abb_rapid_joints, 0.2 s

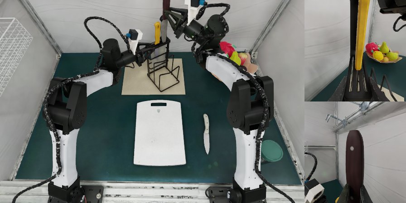R joints 13 134 112 47 -42 15, 593 -51 355, 51 80 31, 84 -54 3, 15. L joints -15 134 95 38 42 0, 577 20 204, 53 -85 0, -85 -53 0, 32. Camera 5 -10 712, 50 3 -87, 1 -100 -3
T_ROB_R: MoveAbsJ [12.6,134.2,112.0,46.7,-42.4,15.4], vmax, fine, tool0;
T_ROB_R: g_MoveTo 15.3;
T_ROB_L: MoveAbsJ [-15.2,134.1,95.5,38.0,42.5,0.4], vmax, fine, tool0;
T_ROB_L: g_MoveTo 32.0;

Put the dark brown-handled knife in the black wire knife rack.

T_ROB_R: MoveAbsJ [11.0,138.9,116.0,49.7,-48.9,18.2], vmax, fine, tool0;
T_ROB_R: g_MoveTo 0.0;
T_ROB_L: g_MoveTo 0.0;
